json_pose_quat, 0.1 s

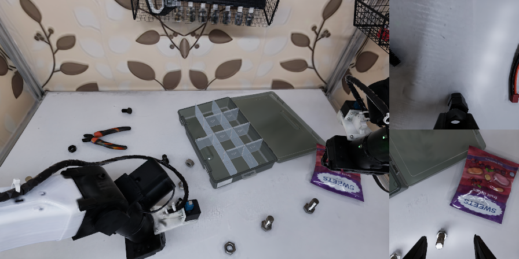R 296 -345 142, 40 -6 -91, -14 -99 0, 49. L 176 62 45, 5 -22 -97, -97 -26 1, 20. Camera 10 -13 571, 68 -2 -74, -3 -100 0
{"right": {"position": [0.296, -0.345, 0.142], "rotation": [0.015, 0.976, -0.068, 0.207], "gripper": 0.049}, "left": {"position": [0.176, 0.062, 0.045], "rotation": [0.073, 0.788, -0.605, 0.090], "gripper": 0.020}}

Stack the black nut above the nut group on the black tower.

{"right": {"rotation": [0.014, 0.976, -0.068, 0.206]}, "left": {"position": [0.174, 0.061, 0.039], "rotation": [0.073, 0.789, -0.604, 0.086], "gripper": 0.008}}
